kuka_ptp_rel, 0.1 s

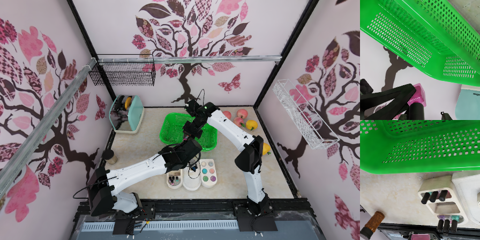R joints 39 122 126 -80 -22 67, 311 34 204, -5 43 -90, -43 -82 -37, 16. L joints -61 81 66 -38 -39 103, 263 48 215, 78 -10 -61, -27 84 -48, 30. Camera -132 65 887, 64 0 -76, -1 -100 -1

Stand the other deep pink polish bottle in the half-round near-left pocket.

R: GRIP(1.1)
L: GRIP(30.4)
